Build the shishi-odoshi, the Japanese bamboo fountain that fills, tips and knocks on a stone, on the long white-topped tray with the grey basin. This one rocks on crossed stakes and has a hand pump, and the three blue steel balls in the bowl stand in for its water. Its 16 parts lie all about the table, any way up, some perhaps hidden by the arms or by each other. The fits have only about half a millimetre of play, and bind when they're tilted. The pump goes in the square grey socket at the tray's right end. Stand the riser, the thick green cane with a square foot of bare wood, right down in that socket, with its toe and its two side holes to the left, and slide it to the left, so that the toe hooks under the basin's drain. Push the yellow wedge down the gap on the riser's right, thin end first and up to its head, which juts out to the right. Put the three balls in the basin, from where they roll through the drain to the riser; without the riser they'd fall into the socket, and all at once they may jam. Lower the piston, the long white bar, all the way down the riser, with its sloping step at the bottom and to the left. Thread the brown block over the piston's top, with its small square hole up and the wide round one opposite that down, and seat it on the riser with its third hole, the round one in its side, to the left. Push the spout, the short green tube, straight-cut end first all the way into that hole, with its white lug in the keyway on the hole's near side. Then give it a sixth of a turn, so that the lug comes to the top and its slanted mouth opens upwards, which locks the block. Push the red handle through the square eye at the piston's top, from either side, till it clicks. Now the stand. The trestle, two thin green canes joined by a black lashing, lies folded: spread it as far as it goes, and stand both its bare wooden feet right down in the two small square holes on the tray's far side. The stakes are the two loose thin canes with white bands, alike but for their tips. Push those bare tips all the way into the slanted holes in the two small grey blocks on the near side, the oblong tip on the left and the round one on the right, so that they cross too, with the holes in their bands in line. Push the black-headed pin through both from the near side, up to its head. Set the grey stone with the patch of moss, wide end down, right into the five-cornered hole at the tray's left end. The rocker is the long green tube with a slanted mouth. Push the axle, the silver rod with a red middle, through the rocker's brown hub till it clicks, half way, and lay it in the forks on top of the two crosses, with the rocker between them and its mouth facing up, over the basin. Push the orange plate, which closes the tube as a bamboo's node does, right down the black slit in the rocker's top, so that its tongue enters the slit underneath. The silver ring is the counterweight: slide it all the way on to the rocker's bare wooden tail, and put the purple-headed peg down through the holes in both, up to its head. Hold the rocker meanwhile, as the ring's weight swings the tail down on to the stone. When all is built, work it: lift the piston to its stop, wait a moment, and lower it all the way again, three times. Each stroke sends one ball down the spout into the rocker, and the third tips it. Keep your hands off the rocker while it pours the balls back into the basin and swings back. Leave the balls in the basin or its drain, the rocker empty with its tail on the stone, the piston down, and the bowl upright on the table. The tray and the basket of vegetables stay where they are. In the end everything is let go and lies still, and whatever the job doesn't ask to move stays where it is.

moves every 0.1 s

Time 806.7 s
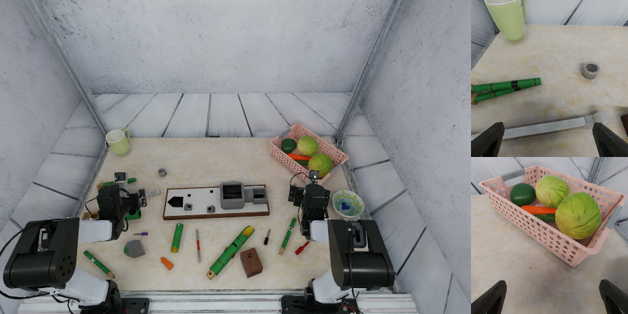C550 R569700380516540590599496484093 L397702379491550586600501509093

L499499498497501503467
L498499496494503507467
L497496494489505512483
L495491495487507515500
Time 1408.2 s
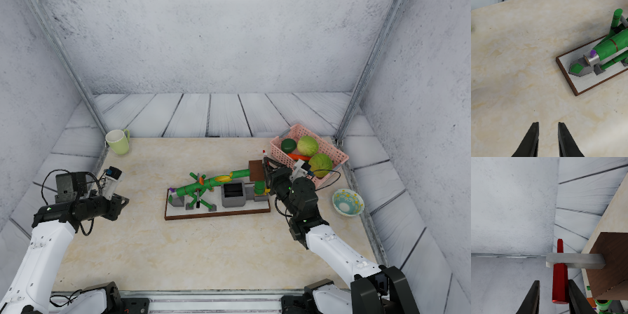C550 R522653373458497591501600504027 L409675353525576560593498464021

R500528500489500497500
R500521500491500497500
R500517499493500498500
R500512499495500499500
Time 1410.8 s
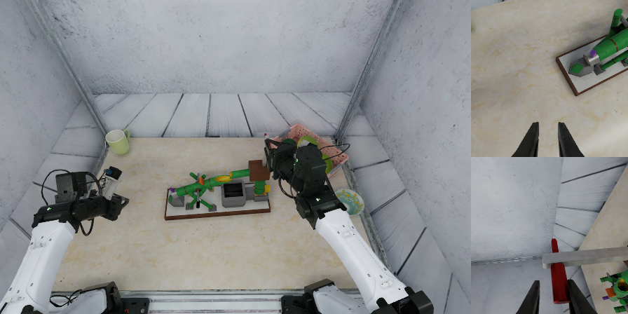C550 R521632373458511590504599490027 L409675353525576560593498464021

R502443495508500502500
R502454496507500502500
R502461497507500502500
R502465497508500502500
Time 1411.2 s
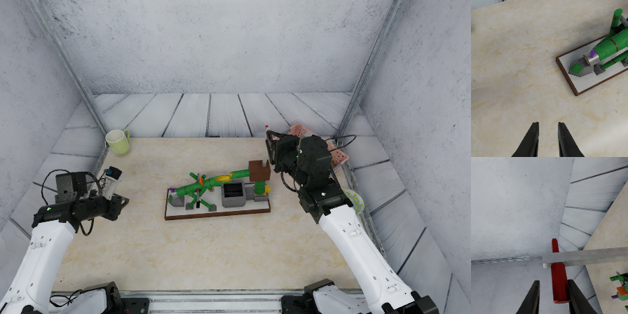C550 R522624373458510590504600491027 L409675353524576560593499464021

R502465496509500502500
R502466496509500502500
R502467496509500503500
R502467496509500503500
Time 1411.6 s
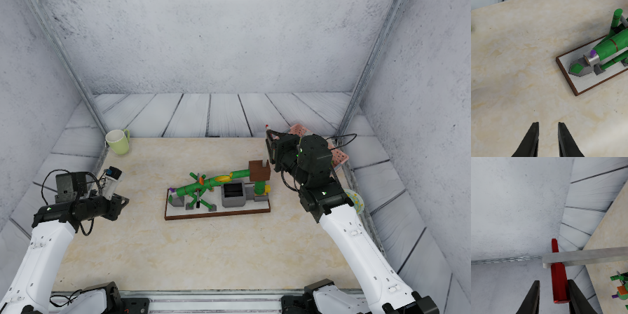C550 R522624373458510590504599491027 L409675353524576560593499464021

R502468496509500502500
R502468497509500502500
R502468497509500503500
R502472497509500502500
R501481498507500502500
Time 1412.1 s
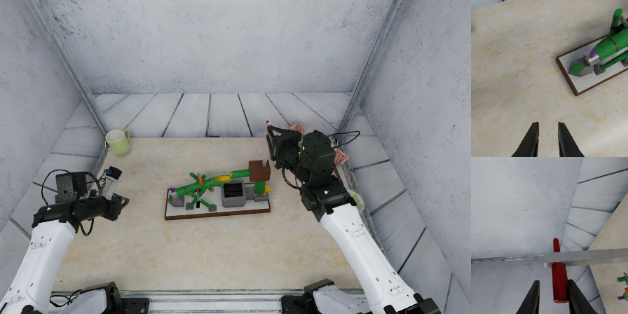C550 R522619373458507590503600494027 L409675353524576560593499464021

R501486498505500501500
R501486498505500501500
R501487498505500501500
R501487498505500501500
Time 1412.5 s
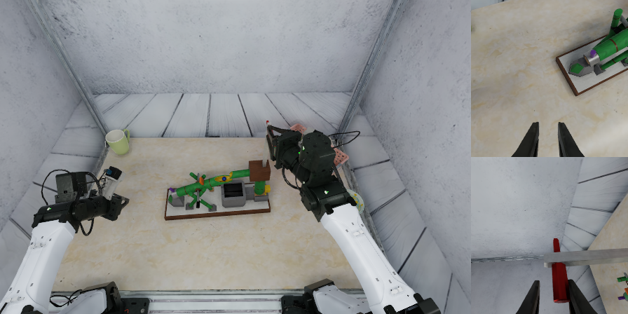C550 R522619373458507590503600494027 L409675353524576560593499464021

R501487498505500501500
R501488498505500501500
R500488498505500501500
R500488498505500501500
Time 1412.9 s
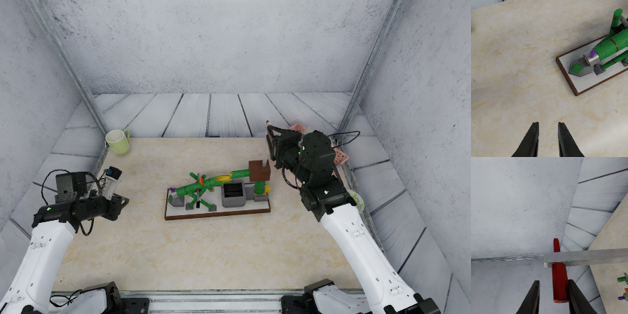C550 R522619373458507590503600494027 L409675353524576560593499464021

R500488498505500501500
R501488498505500501500
R501489498504500501500
R501489498504500501500
R500489498504500501500
R501489498504500501500
R501489498504500501500
R501489498504500501500
R500490498504500501500
R500490498504500501500
R501490499504500501500
R501490499504500502500
R500490499504500502500
R500490498504500502500
R500490499504500502500
R501490499504500502500
R500495500502500501500
R500499501
R500503501
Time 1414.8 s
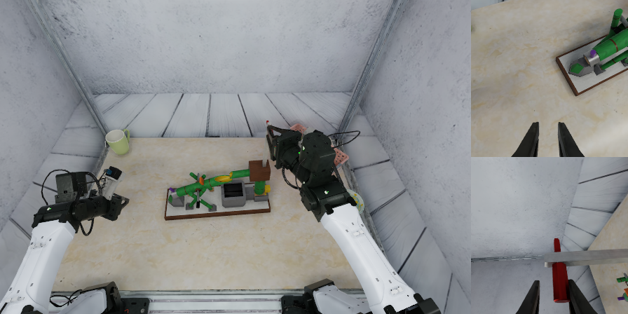C550 R522619372458506590504600495027 L409675353524576560593499464021

R500507501
R499512502
R498518504
R498528505
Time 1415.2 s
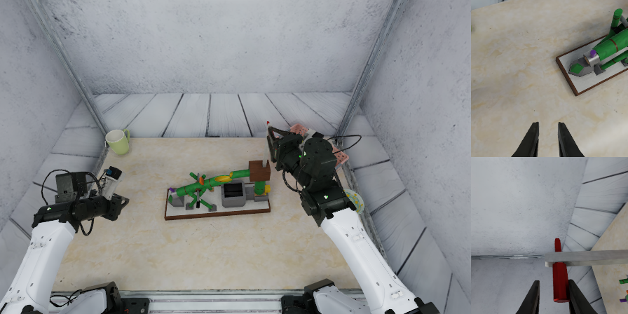C550 R522619371458501591502600500027 L409675353524576560593499464021

R498537506
R498549507495500499500
R497561509492500498500
R496572511489500497500
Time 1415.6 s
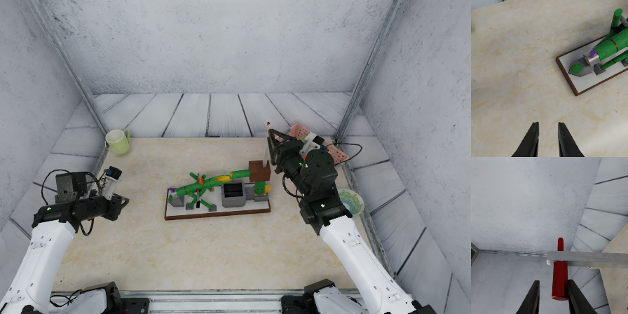C550 R523619370458489590498599511027 L409675353524576560593499464021

R496571512485500496500
R496571514481500494500
R495571515478500493500
R495571515477500493500
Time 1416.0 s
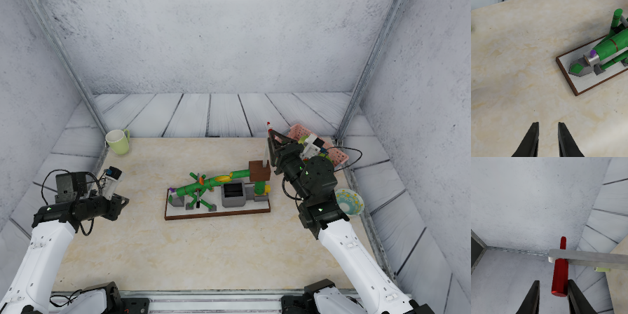C550 R523619369458484589497599517027 L409675353524576560593499464021

R495571515477500493500
R496571516477500493500
R495570515477500493500
R495579514477500493500
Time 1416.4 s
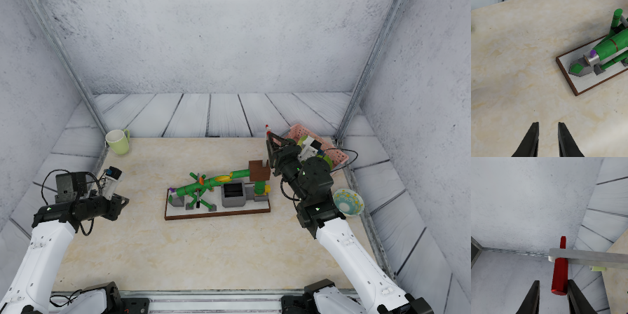C550 R522626372458488590498599513027 L409675353524576560593499464021

R497579509480500494500
R499574505484500495500
R500564503488500496500
R499553502490500497500
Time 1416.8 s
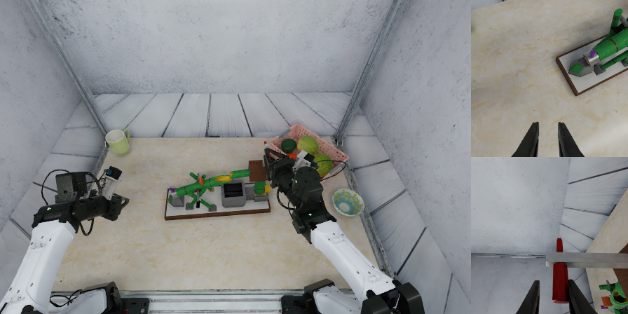C550 R522643373458497591501600504027 L409675353524576560593499464021

R499543501492500498500
R499535501492500498500
R500531501493500498500
R500529501492500498500
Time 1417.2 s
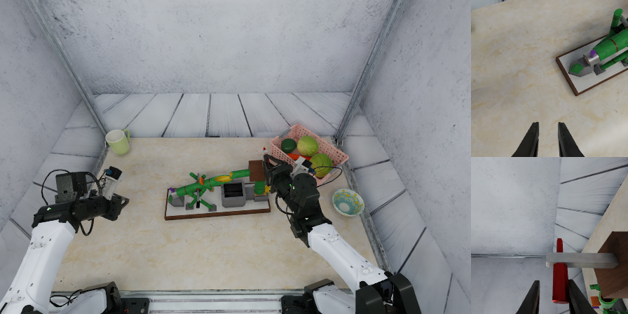C550 R522649373458497591501600503027 L409675353524576560593499464021

R500530501492500498500
R500530501491500497500
R500528501491500497500
R500528500490500497500
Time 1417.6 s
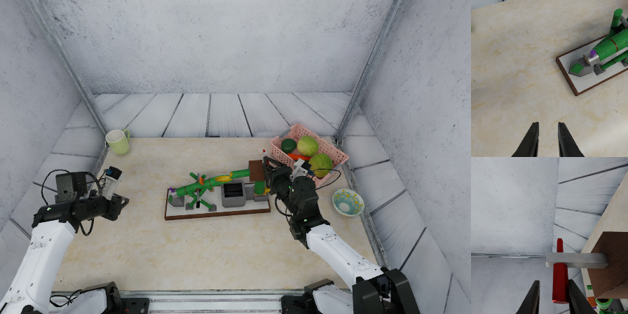C550 R522652373458497591501600504027 L409675353524576560593499464021

R500528500490500497500
R500530500490500497500
R500529501490500497500
R500528501490500497500
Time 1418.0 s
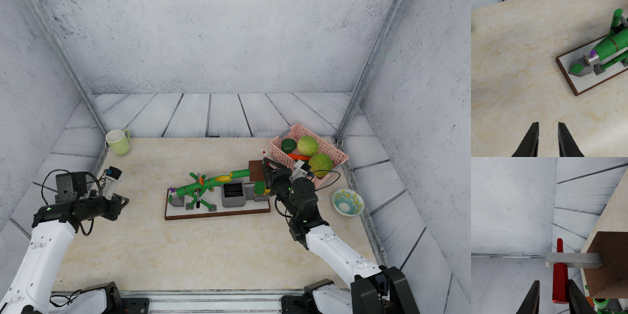C550 R522653373458497591501600504027 L409675353524576560593499464021

R500525501490500497500
R500523500490500497500
R500523500490500497500
R500523500490500497500
R500523500490500497500
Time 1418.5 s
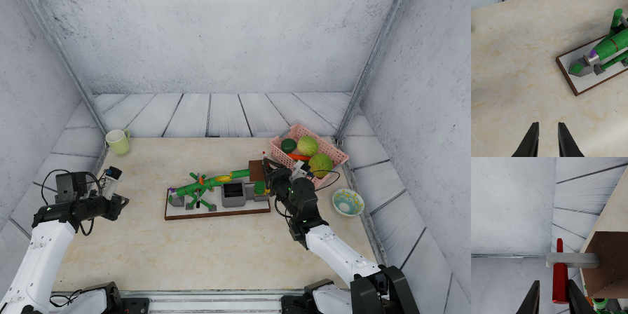C550 R522654373458498591501600503027 L409675353524576560593499464021

R500522500491500497500
R500520500492500498500
R500516500493500498500
R500512500495500499500
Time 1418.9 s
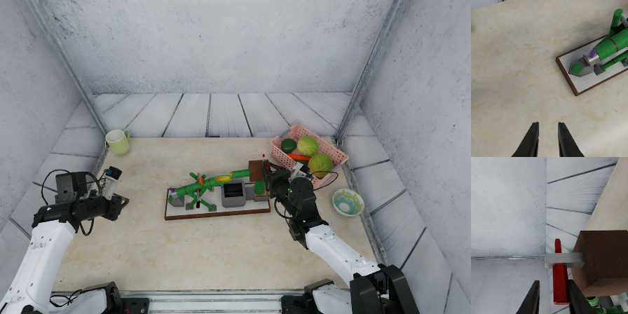C550 R522658373458504591503600497027 L409675353524576560593499464021

R500507500497500499500
R500503500
R500503500
R500502500
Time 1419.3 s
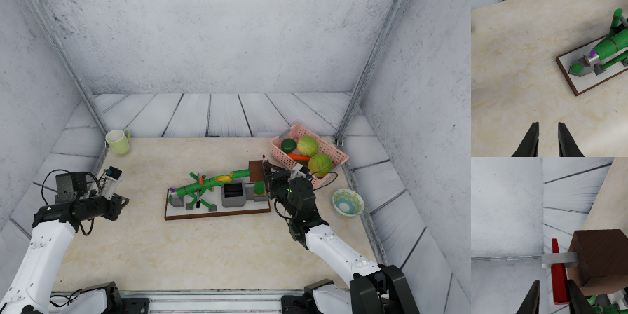C550 R522659373458505591503600496027 L409675353524576560593499464021

hold
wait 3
R500496500
R500490500501500501500
R500481500
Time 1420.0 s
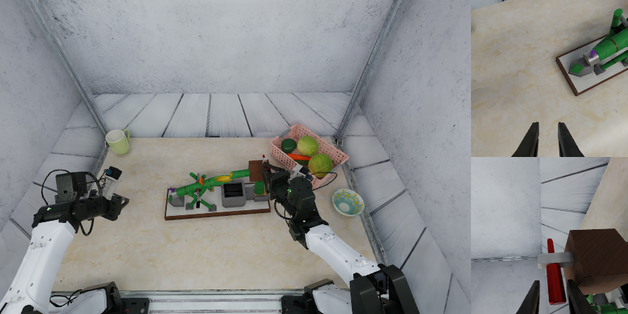C550 R522660373458507590504600494027 L409675353524576560593499464021

R500469500503500501500
R500457500504500502500
R500449499505500502500
R501447498505500502500
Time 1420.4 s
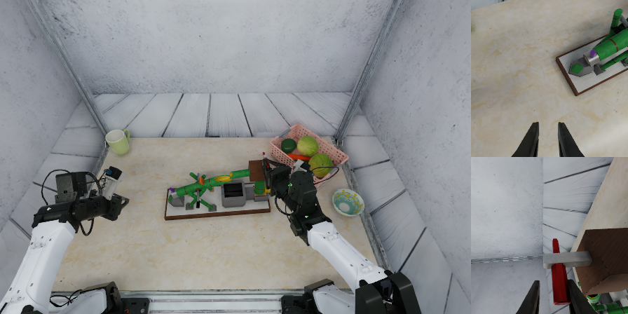C550 R521654373458509590505600492027 L409675353524576560593499464021

R501443497505500502500
R501440497506500502500
R501437496506500502500
R502436495507500503500
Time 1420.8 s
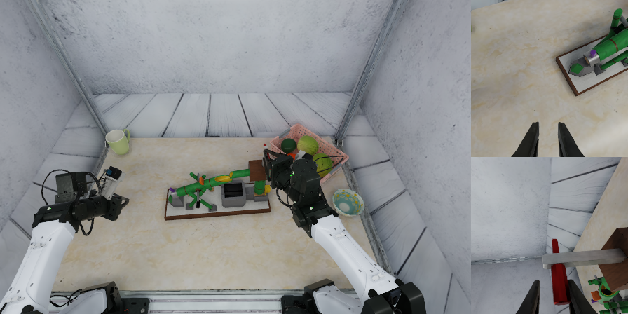C550 R521644374458511590505599490027 L409675353524576560593499464021

R502435494507500503500
R502433494508500503500
R502432494509500503500
R502437494509500503500
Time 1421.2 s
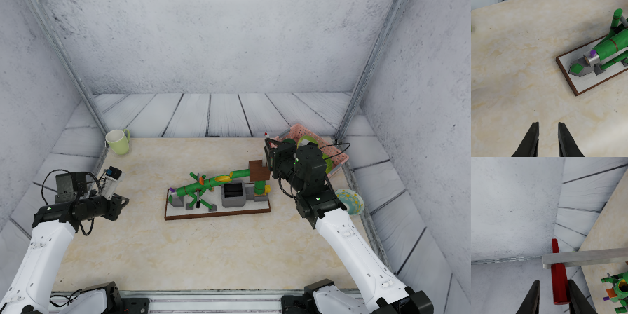C550 R521631374458510590505600491027 L409675353524576560593499464021

R501446494507500503500
R501456496506500502500
R501463497506500502500
R502468496507500502500
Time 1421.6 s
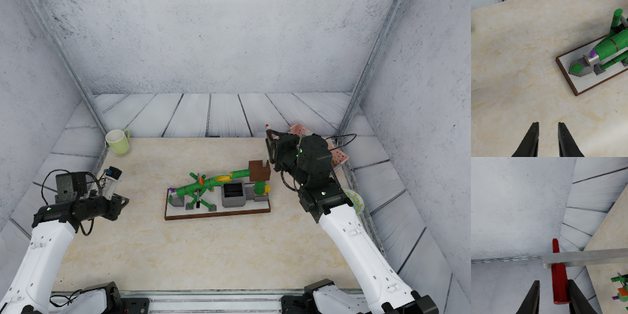C550 R521623373458509590505600492027 L409675353524576560593499464021

R501469495508500503500
R501469495508500503500
R501469495508500503500
R502470496508500503500
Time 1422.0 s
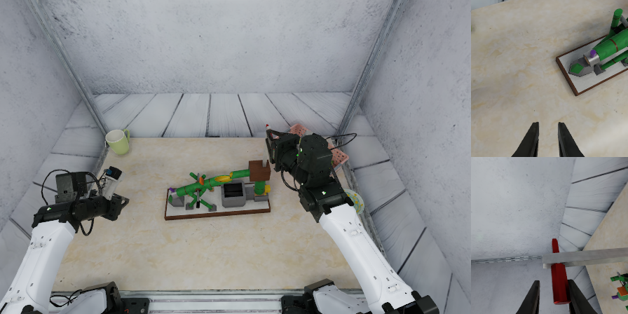C550 R521623373458510590505600491027 L409675353524576560593499464021

R502470496509500503500
R501470496509500503500
R501470496509500503500
R501471496508500503500
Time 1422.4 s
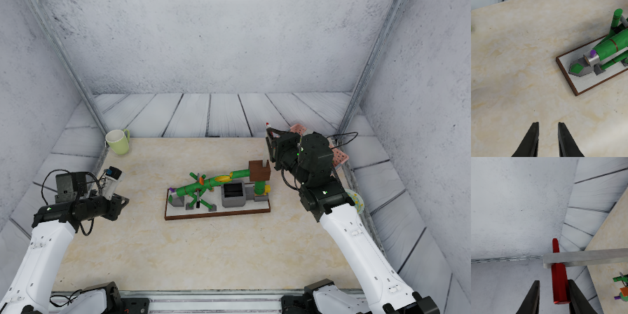C550 R522621373458507590504600494027 L409675353524576560593499464021

R501477496507500503500
R501485497505500502500
R501487497505500502500
R501487497505500502500
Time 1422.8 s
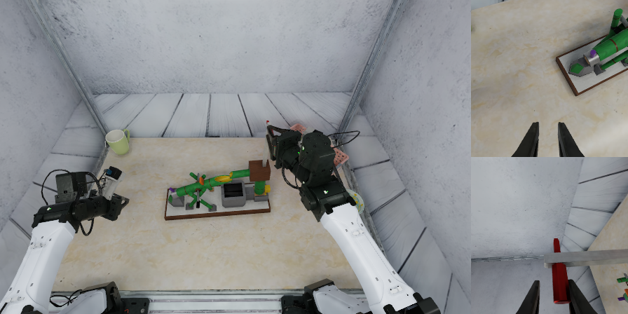C550 R522619373458506590504600495027 L409675353524576560593499464021

R501487497504500501500
R501487497504500501500
R501488497504500501500
R501488497504500501500
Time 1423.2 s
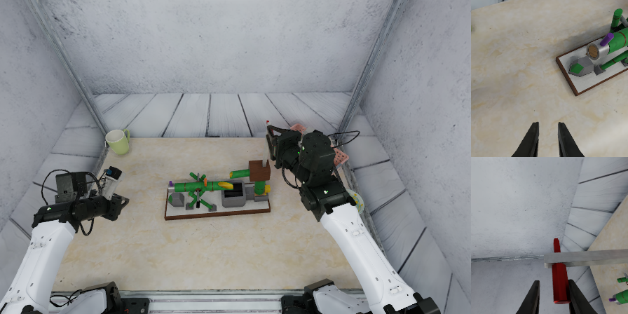C550 R522619373458506590503600495027 L409675353524576560593499464021

R501488497504500501500
R501488498504500501500
R501488498504500501500
R500489498504500501500
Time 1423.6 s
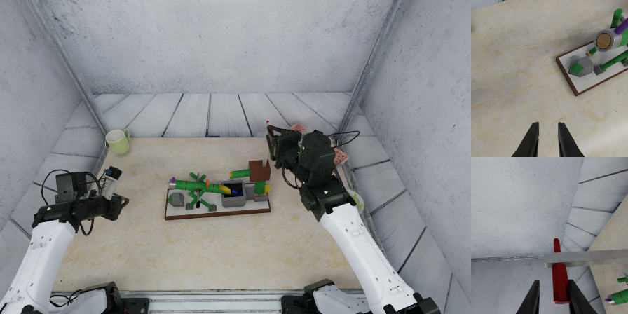C550 R522619373458506590503600495027 L409675353524576560593499464021

R500489498504500501500
R501489498504500501500
R501489498504500501500
R500489498504500501500
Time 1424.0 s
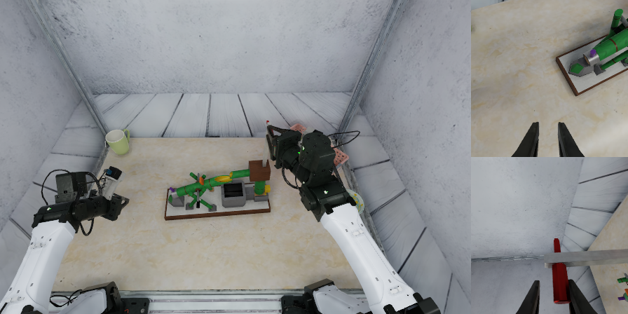C550 R522619373458506590503600495027 L409675353524576560593499464021

R500490498504500501500
R501490498504500501500
R501490498504500501500
R501490498504500501500
R500490498503500501500
R501491498503500501500
R500490498504500501500
R500490499504500501500
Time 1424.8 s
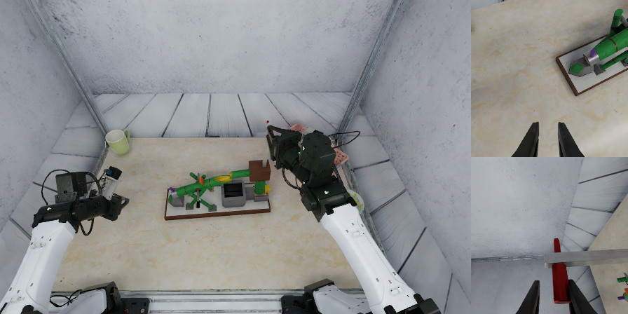C550 R522619372458507590504600494027 L409675353524576560593499464021

R500491499504500501500
R501491500504500501500
R500491500504500501500
R500491500504500501500
R500495500503500501500
R500499502501500500500
R500503502
R499507502
R499513502
R499519502
R499528504
R498537507
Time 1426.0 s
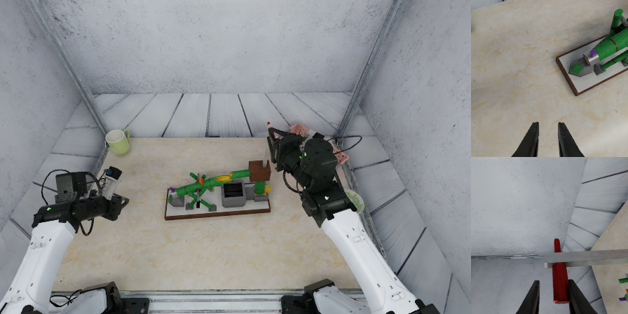C550 R522619371458501591502600499027 L409675353524576560593499464021

R497549508
R497561509495500498500
R497573510491500497500
R496572512487500496500
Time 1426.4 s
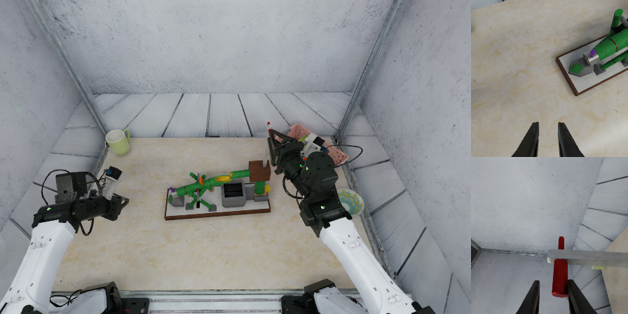C550 R523619369458487590498599513027 L409675353524576560593499464021

R495571515483500495500
R495572516480500493500
R495572516479500493500
R495572516479500493500
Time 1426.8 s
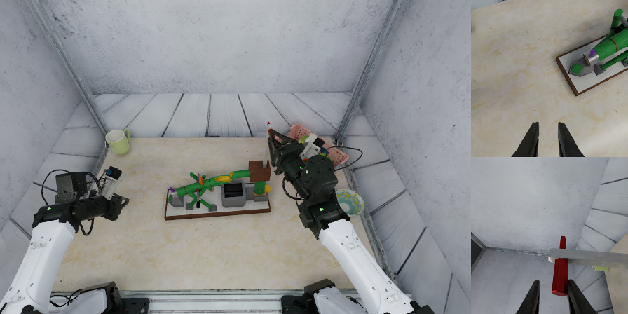C550 R523619369458485590497599515027 L409675353524576560593499464021

R495572516479500493500
R495571516478500493500
R496581515478500493500
R497572511480500493500
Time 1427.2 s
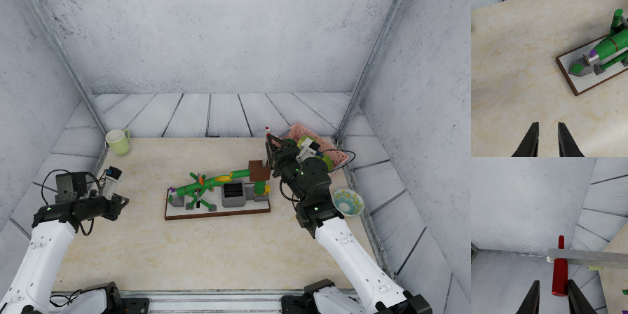C550 R522629372458490590499600510027 L409675353524576560593499464021

R498567505484500495500
R498559503487500496500
R499559502489500496500
R499556503490500497500
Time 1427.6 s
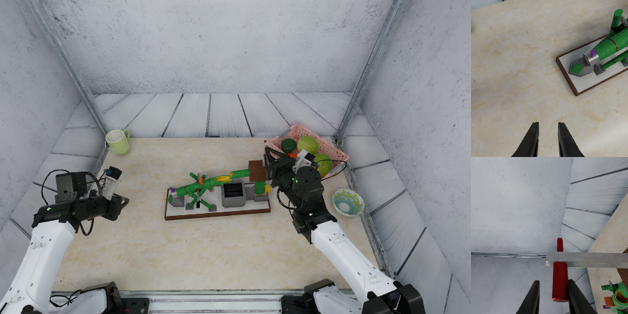C550 R522642373458496591500600505027 L409675353524576560593499464021

R500548502491500497500
R500541502491500497500
R500536501491500497500
R499534501491500497500
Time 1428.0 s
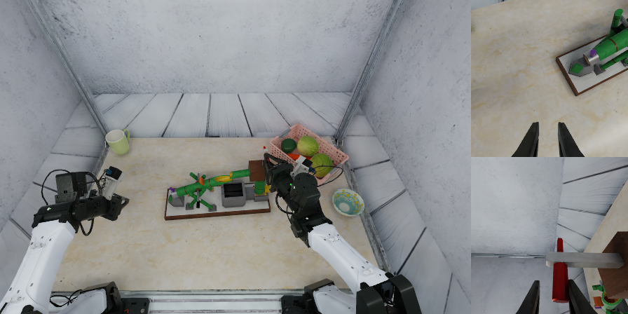C550 R522648373458496591500600505027 L409675353524576560593499464021

R499535501490500497500
R500536501490500497500
R500534501490500497500
R500535501489500497500
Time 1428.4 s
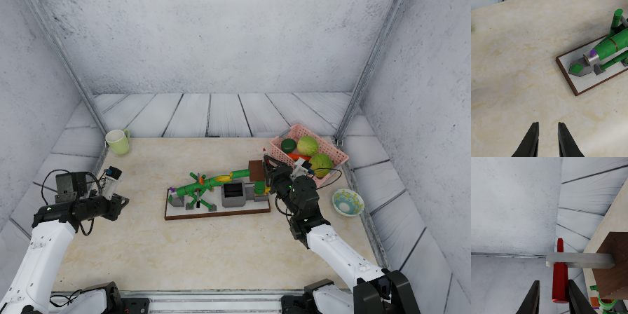C550 R522650373458495591500600505027 L409675353524576560593499464021

R500535501489500496500
R500535501489500496500
R500535500488500496500
R499533500488500496500
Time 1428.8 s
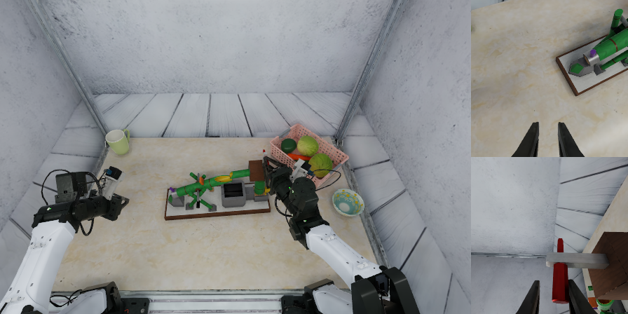C550 R522652373458495590500600505027 L409675353524576560593499464021

R500531500489500496500
R500530501489500496500
R500530501489500496500
R500530501489500496500
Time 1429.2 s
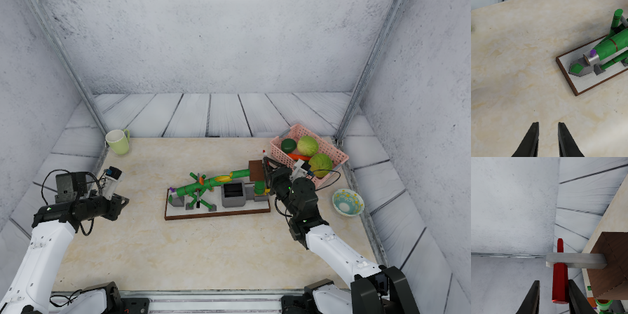C550 R522652373458496591500600505027 L409675353524576560593499464021

R500529500489500496500
R500526500490500497500
R500521499491500497500
R500516500493500498500
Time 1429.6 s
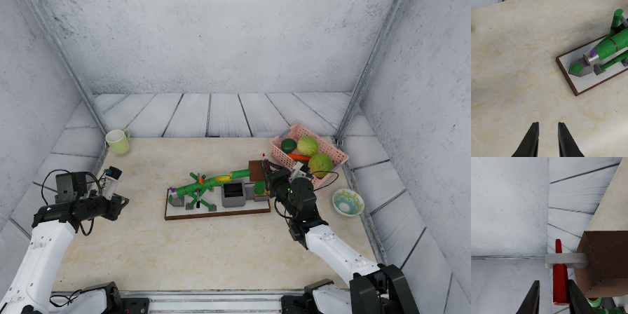C550 R522657373458502591502600499027 L409675353524576560593499464021

R500511499495500499500
R500506500
R500503500
R500502500
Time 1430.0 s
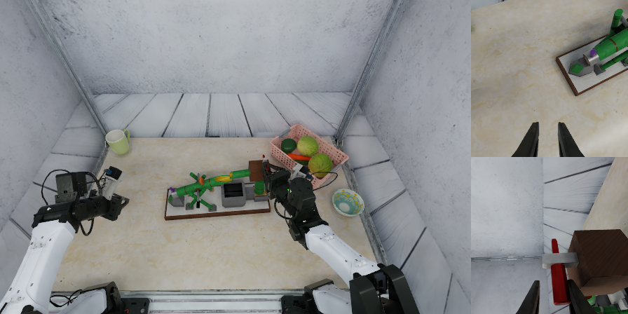C550 R522659373458505591503600496027 L409675353524576560593499464021

hold
hold
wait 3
R501500495
R503499490500498500500
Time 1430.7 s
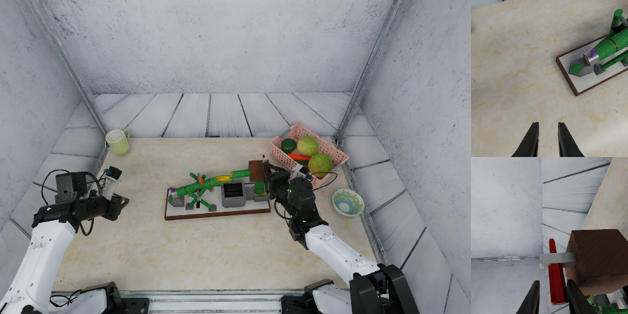C550 R522660373458506590503600495027 L409675353524576560593499464021

R504500479
R504498471
R506499469501498496500
R508502471500499492500
